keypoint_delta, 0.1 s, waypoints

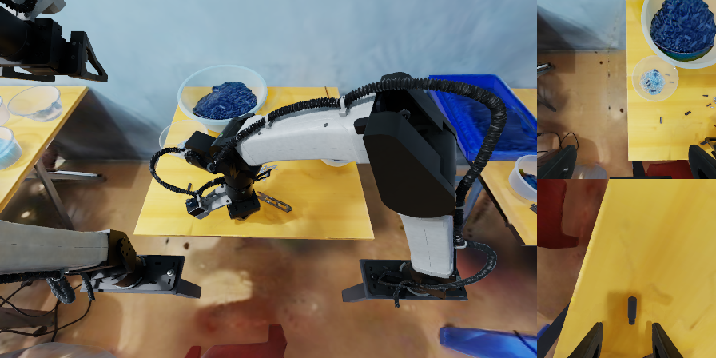R -76 520 230, -9 99 -6, -37 2 93, 42. L -341 235 359, 4 88 47, 100 -2 -4, 94. Camera 551, -1 85 53, 100 1 0

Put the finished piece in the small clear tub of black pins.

R497509501493500502494498503 L500500500
